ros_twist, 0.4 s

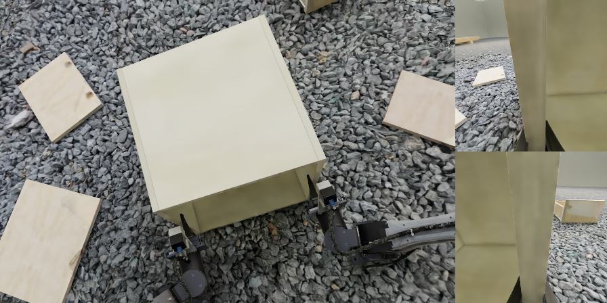R 199 -163 223, 100 0 -4, 0 -100 0, 15. L 209 191 221, 100 0 -4, 0 -100 -3, 14. Camera -7 -4 1191, 34 2 -94, -30 -95 -13

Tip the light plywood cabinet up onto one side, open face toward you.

right_twist: {linear: {x: -0.002, y: 0.000, z: -0.002}, angular: {x: 0.00, y: 0.00, z: 0.00}}
right_gripper: {position: 0.000}
left_twist: {linear: {x: -0.003, y: 0.000, z: -0.004}, angular: {x: 0.00, y: 0.00, z: 0.00}}
left_gripper: {position: 0.000}
